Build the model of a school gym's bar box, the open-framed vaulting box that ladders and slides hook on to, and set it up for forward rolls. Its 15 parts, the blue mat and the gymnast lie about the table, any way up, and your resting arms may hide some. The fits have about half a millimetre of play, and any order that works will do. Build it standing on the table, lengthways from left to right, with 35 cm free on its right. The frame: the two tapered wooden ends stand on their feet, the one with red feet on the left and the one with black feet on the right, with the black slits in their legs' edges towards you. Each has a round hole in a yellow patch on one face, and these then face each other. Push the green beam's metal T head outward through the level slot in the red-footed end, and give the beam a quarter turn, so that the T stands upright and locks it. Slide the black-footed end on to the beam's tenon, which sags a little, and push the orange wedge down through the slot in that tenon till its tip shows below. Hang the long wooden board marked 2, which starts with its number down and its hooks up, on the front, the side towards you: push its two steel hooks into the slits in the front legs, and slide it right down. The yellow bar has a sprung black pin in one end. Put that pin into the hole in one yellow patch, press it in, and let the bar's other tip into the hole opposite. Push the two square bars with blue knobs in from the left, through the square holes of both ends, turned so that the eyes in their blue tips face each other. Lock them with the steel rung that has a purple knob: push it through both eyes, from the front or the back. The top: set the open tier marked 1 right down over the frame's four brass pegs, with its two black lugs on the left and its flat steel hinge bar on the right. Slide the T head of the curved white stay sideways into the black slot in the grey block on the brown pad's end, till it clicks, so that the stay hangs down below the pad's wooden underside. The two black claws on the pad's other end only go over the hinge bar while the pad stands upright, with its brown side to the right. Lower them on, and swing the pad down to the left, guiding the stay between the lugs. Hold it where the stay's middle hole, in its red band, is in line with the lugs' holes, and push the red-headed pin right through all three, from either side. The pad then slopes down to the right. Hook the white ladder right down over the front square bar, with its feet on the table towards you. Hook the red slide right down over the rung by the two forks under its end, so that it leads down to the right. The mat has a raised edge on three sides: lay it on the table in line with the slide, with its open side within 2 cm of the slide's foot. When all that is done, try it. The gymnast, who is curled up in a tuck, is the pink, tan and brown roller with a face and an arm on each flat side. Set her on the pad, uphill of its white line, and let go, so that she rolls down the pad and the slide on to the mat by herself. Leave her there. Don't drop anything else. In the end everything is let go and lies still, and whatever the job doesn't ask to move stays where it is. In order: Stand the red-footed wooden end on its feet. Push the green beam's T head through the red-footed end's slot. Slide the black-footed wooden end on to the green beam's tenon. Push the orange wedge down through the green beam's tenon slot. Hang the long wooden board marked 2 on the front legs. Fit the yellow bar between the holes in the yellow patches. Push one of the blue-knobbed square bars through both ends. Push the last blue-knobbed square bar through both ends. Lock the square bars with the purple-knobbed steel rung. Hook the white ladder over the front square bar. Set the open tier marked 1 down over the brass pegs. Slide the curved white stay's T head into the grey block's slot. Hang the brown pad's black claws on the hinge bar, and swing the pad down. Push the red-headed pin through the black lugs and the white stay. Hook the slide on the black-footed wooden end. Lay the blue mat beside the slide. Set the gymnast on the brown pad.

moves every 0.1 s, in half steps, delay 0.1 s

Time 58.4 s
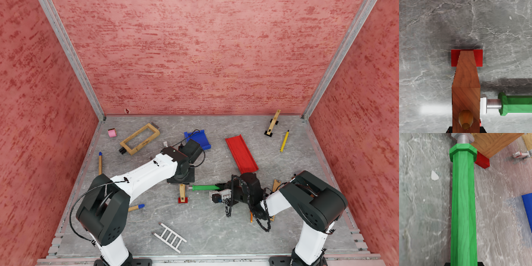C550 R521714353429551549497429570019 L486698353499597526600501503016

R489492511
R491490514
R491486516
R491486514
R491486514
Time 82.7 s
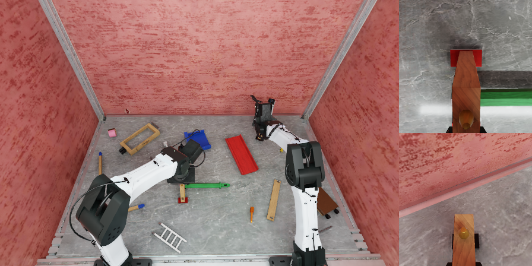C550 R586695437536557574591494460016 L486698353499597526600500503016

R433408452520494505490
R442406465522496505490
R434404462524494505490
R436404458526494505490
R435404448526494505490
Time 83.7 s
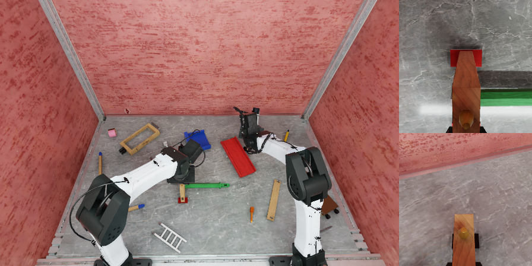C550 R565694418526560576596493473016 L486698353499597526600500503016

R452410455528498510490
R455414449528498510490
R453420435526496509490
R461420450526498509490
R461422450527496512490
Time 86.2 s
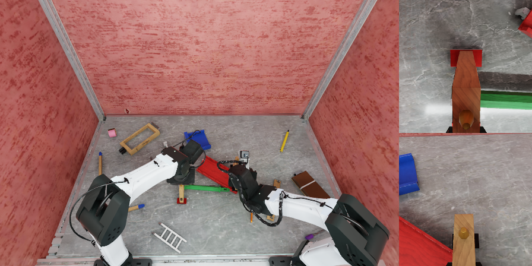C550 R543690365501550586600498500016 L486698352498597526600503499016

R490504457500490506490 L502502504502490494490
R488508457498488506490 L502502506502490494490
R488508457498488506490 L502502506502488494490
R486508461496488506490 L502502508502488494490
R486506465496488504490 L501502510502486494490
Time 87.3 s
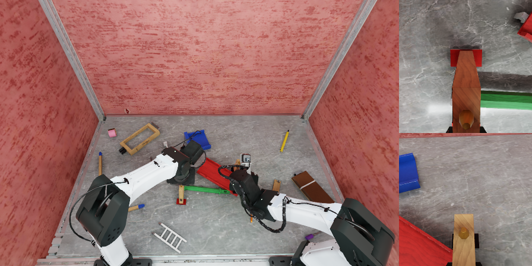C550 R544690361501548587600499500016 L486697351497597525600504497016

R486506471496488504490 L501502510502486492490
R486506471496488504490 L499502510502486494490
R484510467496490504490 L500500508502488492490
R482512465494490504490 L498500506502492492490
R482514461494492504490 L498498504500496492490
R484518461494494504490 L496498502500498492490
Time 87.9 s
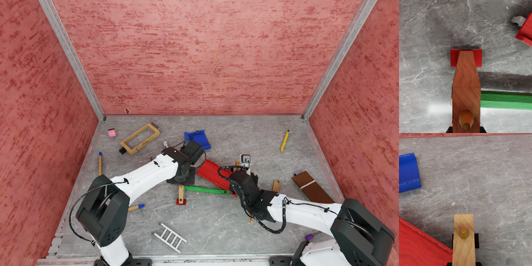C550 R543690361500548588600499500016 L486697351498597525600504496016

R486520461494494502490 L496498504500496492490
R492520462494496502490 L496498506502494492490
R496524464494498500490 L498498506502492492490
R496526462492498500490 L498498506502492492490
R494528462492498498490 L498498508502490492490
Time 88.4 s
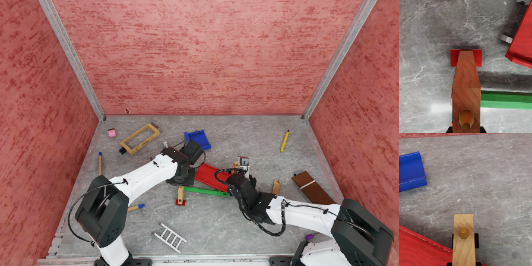C550 R541690358500548588600501500016 L486697351498597524600504492016

R494532460490496497490 L498498508503490490490
R494534460490496497490 L498498508503490490490
R492536460490496497490 L497500510503488490490
R492540460488496495490 L497498510505488490490
R492542460488494495490 L499498510505488490490
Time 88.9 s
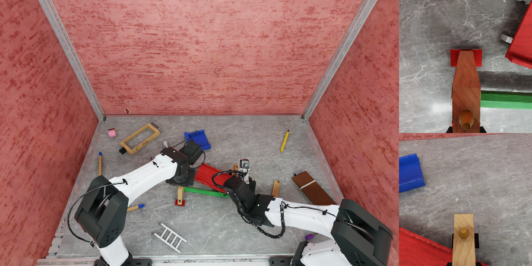C550 R541690356503546589600501496016 L486697350498597523600504491016

R490544457486494495490 L499498510505486490490
R488548457484492495490 L499498512505486490490
R488550455484492495490 L499498512505486490490
R486554455482492495490 L499498512503486490490
R485556453480490495490 L499498512503486490490
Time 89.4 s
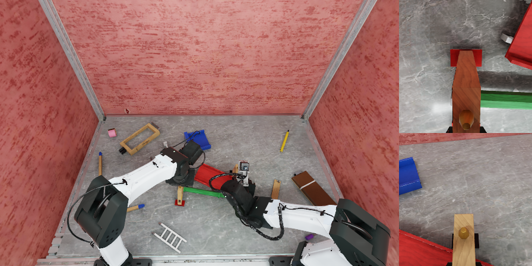C550 R541689355507544590600501492016 L485697350498597523599504490016

R485558453480490495490 L499498510505486490490
R484558455478488497490 L499500510503486490490
R484558457476486497490 L499500512503486490490
R484558459476484495490 L499498512503486490490
R482560459476482495490 L499498512505486490490
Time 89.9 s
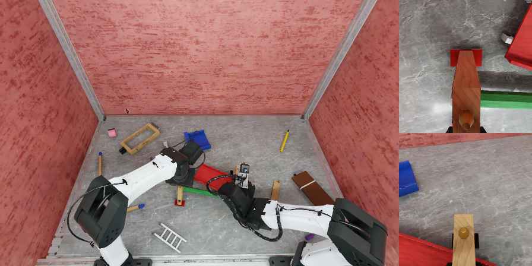C550 R541689354510542590599502489016 L485697350498597523599504490016

R482558459476482495490 L499498512505486490490
R482558461476482495490 L499498512503484490490
R482558461476482495490 L499498512503486490490
R482558461476482495490 L499498512505486490490
R482558461476482495490 L499498512505486490490
R482558461476482495490 L499498512505486490490
R482558461476482495490 L499498512503486490490
R482558461476482495490 L499498512505486490490
R482558461476482495490 L499500510503486490490
R482558461476482495490 L499500510503486490490
R482558461476482495490 L501498510503486490490
R482558461476482495490 L499498510503486490490
R482558461476482495490 L501498512503486490490
R482558461476482495490 L499498512503486490490
R482558461476482495490 L501498510503486490490
R482558461476482495490 L501498510503486490490
R482558461476482495490 L499498510503486490490
R482558461476482495490 L501498512503486490490
R482558461476482495490 L501498512503486490490
R482558461476482495490 L501498512503486490490
R482560457476482495490 L500498508503490490490
R481560453474484495490 L498498506501492490490
R481560449474486495490 L496498504501496490490
R481560447474486495490 L496498502498500492490
R481560445474486495490 L498498502500498492490
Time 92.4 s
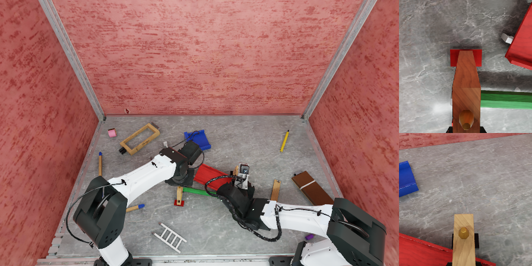C550 R541689353511542590599502487016 L485697350499597523599504489016

R483560445474486493490 L500498504500496492490
R483560445474486493490 L502498504500494492490
R483562445474486493490 L502498504501494490490
R485562445472486492490 L504500506501492490490
R485562445472486492490 L504500506501492490490
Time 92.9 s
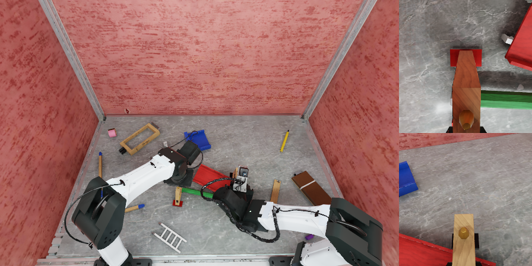C550 R540689351513541590599503484016 L484697349499597523599505487016

R485562447472484492490 L506500508503490490490
R487562451472482492490 L506500508503490490490
R487562453470482492490 L506500508503490490490
R486562455470482492490 L506500508503488490490
R486562455470480492490 L506500508503488490490
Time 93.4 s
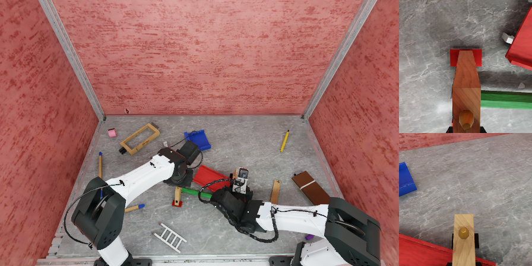C550 R540689350515541590598503482016 L484697349498597522599505486016

R486562455472480492490 L508500508503490490490
R486562455472480492490 L508500508501490488490
R486562455472480492490 L508500508501490488490
R486562455472480492490 L508500508503490490490
R486562455472480492490 L506500508503488490490
R486562455472480492490 L506500508503488490490
R486562455472480492490 L508500508503490490490
R486562455472480492490 L508500508503490490490
R486562455472480492490 L508500508503488490490
R486562455472480492490 L508500508503488488490
R486562455472480492490 L508500508503490488490
R486562455472480492490 L508500508501490488490
R486562455472480492490 L508500508503488490490
R486562455472480492490 L506500508503488490490
R486562455472480492490 L505500510503488490490
R486562455472480492490 L508500508501490490490
R486562455472480492490 L508500508501490490490
R486562455472480492490 L508500508503488490490
R486562455472480492490 L508500508503488490490
R486562455472480492490 L508500508503490490490
R490548461476482493490 L508500508501490488490
R494536468480486495490 L508500508501490488490
R497524474484488495490 L508500508503490490490
R501512480486492497490 L506500508503488490490
R503500486490494497490 L505500510503488490490
R506488492494496498490 L508500508503488490490
R510476497498498500490 L508500508503490490490
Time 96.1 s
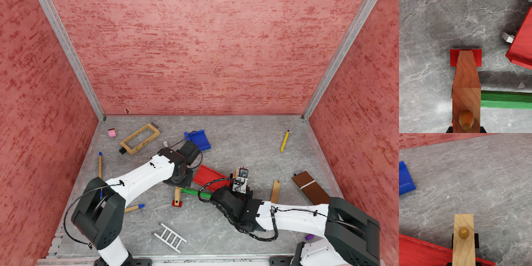C550 R540689350516542589598503481016 L484697349499597522599505486016

R514460501502500502490 L508500508503490490490
R520444501 L508500508503490490490
R522432503 L508500508503492490490
R536438510502496500490 L505500510502494492490
R545448518500494498490 L505500510502498492490
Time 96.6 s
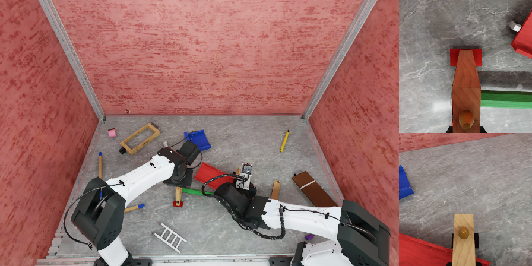C550 R543684351515543589598503482016 L484697349499598522599503490016

R562464531496494496490 L506498508502500494490
R572480538494492496490 L506498504
R572490542492488496490 L506498504502506498490
R564490544494484498490 L506498504502506498490
R554484545496480500490 L506498504502506498490
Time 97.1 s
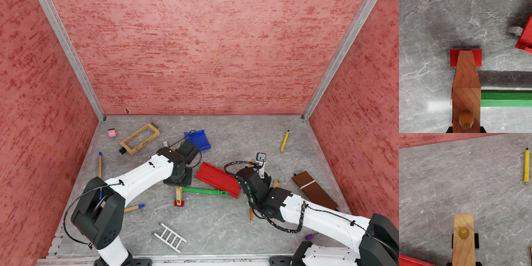C550 R558682358516550585598498482016 L484697350501598522600501494016

R542480542500480502490 L506498504502506498490
R526476531504482504490 L506498504502508498490
R507488522510484505490 L506498504502508498490
R495496516514488507490 L506498504502508498490
R495500516516492507490 L506498504502508498490
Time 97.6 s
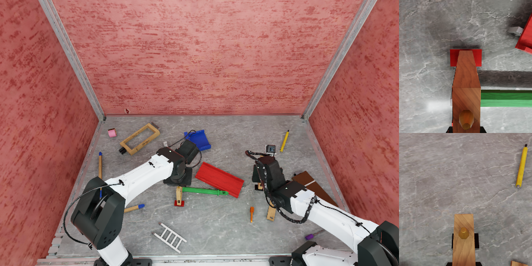C550 R567685364512557581599495489016 L484697350501598522600501494016

R495490516516496507490 L506498504502508498490
R497488518516498507490 L506498504502508498490
R497486518516498507490 L504498504502506500490
R501490516516500507490 L504498502502506500490
R501494516516500507490
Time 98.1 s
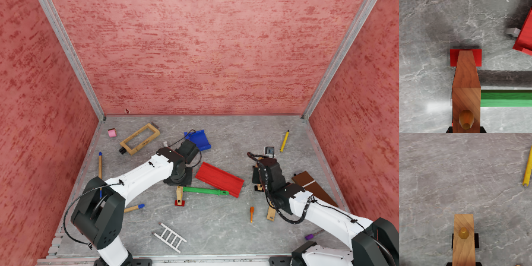C550 R567689365510558581600495492016 L484697350502597522600500493016

R501492516516500507490
R499490516516500507490
R499482514516502507490
R497478514518502507490
R497476512516502507490
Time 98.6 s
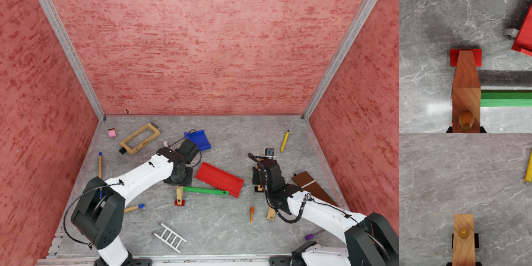C550 R568692366509558581600495492016 L484697350502597523600500492016

R497476510516502507490
R497476510516502507490
R497476510516502507490
R498476508516502507490
R500476508514502507490
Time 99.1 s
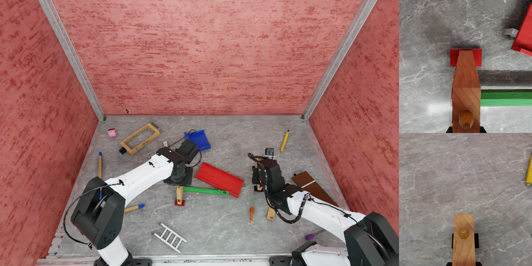C550 R568692367509557582600496492016 L484697350502597523600500491016

R500478508514502505490
R500476508514502505490
R500476508514502505490
R500476508514502505490
R500476508514502507490
R500476508514502507490
R500478508514502505490
R500478506512502505490
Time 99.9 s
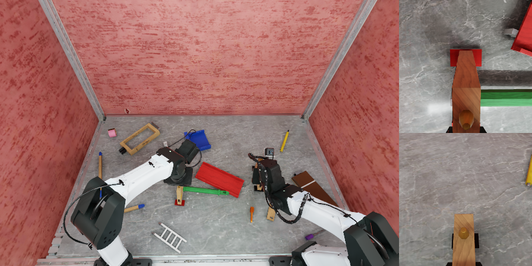C550 R568692367509557582600496492016 L484697350502597523600500491016

R500478506512502505490
R500478506512502505490
R500478506512502505490
R500478506512502505490
R500478506512502505490
R500478506512502505490
R500480506512502505490
R500480504510502505490
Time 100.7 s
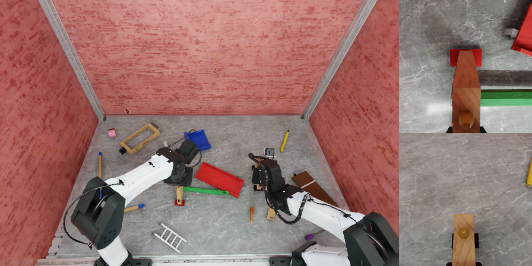C550 R568691367508555583600497492016 L484697350502597523600500491016

R500482504508502502490
R502484502506502502490
R502486502
R502486502
R502486502
R502486502
R502486502
R502486502
R502488502
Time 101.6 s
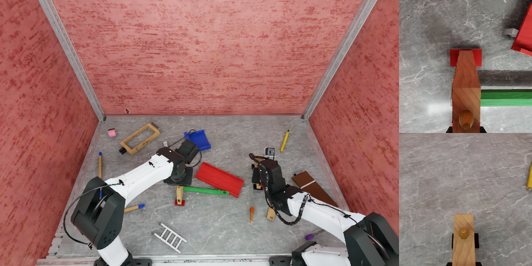C550 R568690367508554584600498492016 L484697350502597523600500491016

R502492502
R502496502
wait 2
R500510500
R498520500
R498524498500500498490
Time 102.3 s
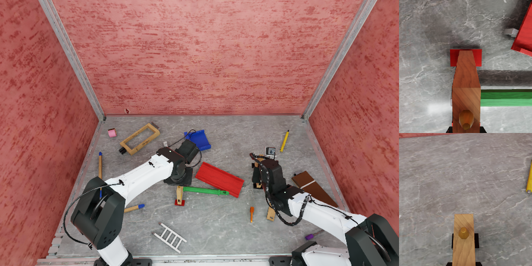C550 R568689368508552585600499491016 L484697350502597523600500491016

R498530498
R498534500498498498490
R496534500
R494530500
R494526502
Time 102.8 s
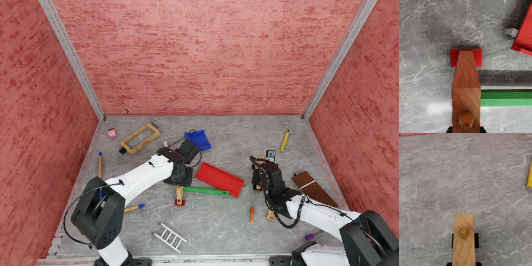C550 R568693367508551585600499491016 L484697350502597523600500491016

R494524502
R494528500
R496530498
R496526498
R496520498
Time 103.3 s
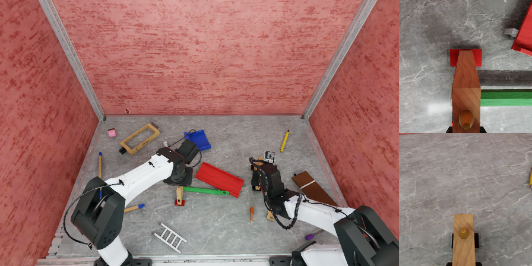C550 R568695368508551586600500491016 L484697350502597523600500491016

R496516500
R496516498
R496518498
R496520498
R496520498
R496520496
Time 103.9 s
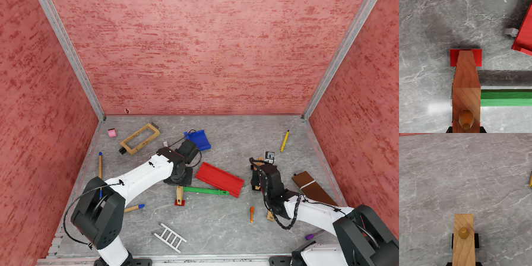C550 R568695368508550586600500491016 L484697350502597523600500491016

R496518496
R496518496
R496518496
R496518496
R496518496
R496518496
R498512498
R498506498
R498504498
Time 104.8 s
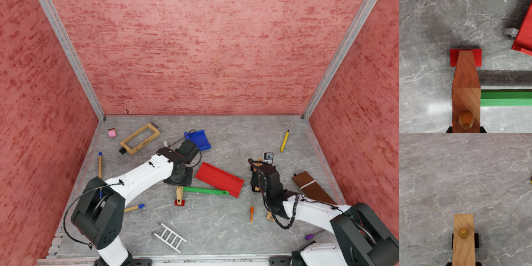C550 R568697368508552585600499491016 L484697350502597523600500491016

R498504498
R498504498
R498504498
R498504498
R498504500
hold
R500504500
R500504498
hold
R500504498500500500528
R500504498500500500528
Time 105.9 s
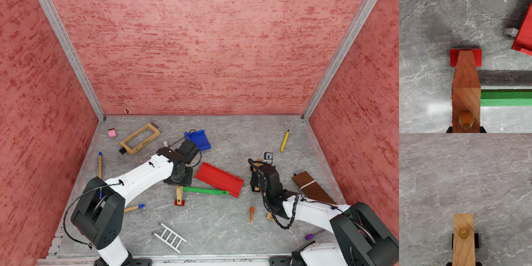C550 R567697368508551586600499492018 L484697350502597523600500491016

R500504498498500500522
R502512494
R504516492492500498500
R504516492492500498500
R503512486492500498500
R503508480492500498500
R502500466492500498500
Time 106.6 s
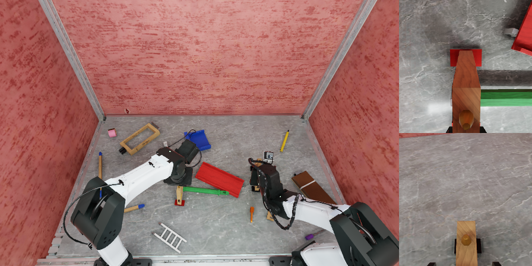C550 R567695368507549587600500492042 L484697350502597523600500491016

R503492452492500498500
R501486444490498495500
R499488444484496493500
R490490457479486487500
R480488469473478482500
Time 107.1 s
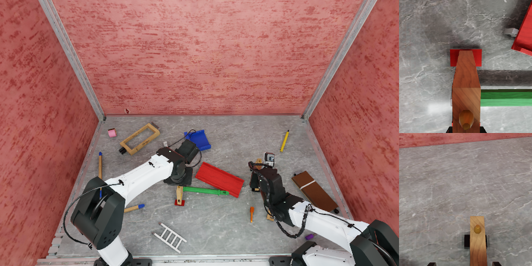C550 R564688362503546589600501495042 L484697350502597523600500491016

R465480486471468478500
R448478491469458478500
R444494491467450476500
R443510487465446474500
R443530485461444472500
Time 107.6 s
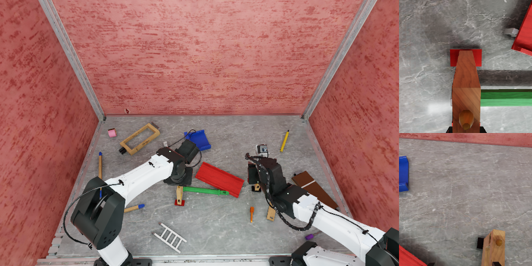C550 R556679364492553584599493514042 L484697350502597523600500491016

R443536483461444474500
R443538483463444476500
R445538483465444480500
R447544483467444482500
R449546483467444484500
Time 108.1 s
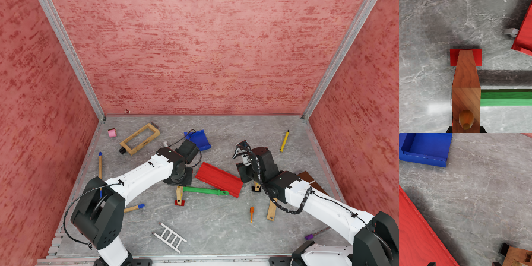C550 R544682365476567570588484545042 L484697350502597523600500491016

R447548481467444486500
R447546479467442488500
R451544475468444492500
R457542474470448496500
R468538470472456496500
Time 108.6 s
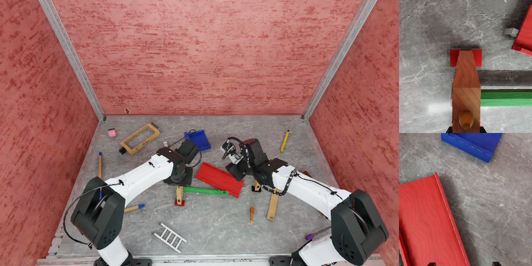C550 R534688366464576554570484569042 L484697350502597523600500491016

R474530471474462499500
R480524471476468501500
R484522471478472501500
R488522471478474501500
R492520471478478501500
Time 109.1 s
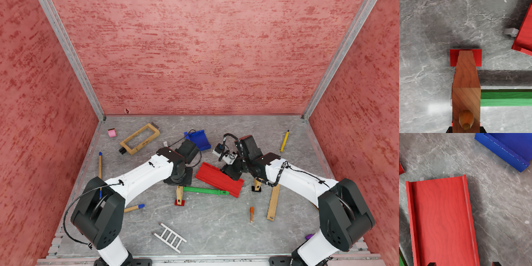C550 R528693366455579541554488583042 L484697350502597523600500491016

R491518473478480503500
R491518473478480503500
R493516474478482503500
R498514472480486501500
R504512472480492501500
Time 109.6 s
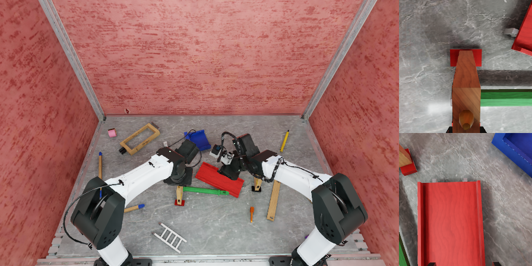C550 R525695365450580533545491589042 L484697350502597523600500491016

R505510474480494501500
R507510474480496501500
R507510474482496501500
R507510474482496499500
R507510474482496499500
R507510476480496499500
R507510476480496499500
R507510476482496501500
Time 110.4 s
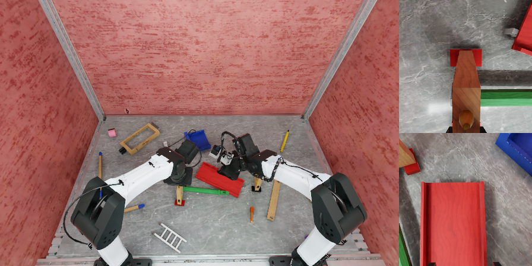C550 R524694365449580532543491590042 L484697350502597523600500491016

R507512474482496501500
R509514474480496501500
R509514474480496499500
R509514474480496499500
R507512474482496499500
R507512474482498499500
R507512474482498501500
R507512474480498501500
R507514474480498501500
R507514474482498499500
R507512474482498499500
R507514474482496499500
R509514474482498499500
R507512474482498501500
R507512474480498501500
R510516466476496501500
R512520461470496500500
R515522455466496500500
R514520459468496500500
R512516463472496500500
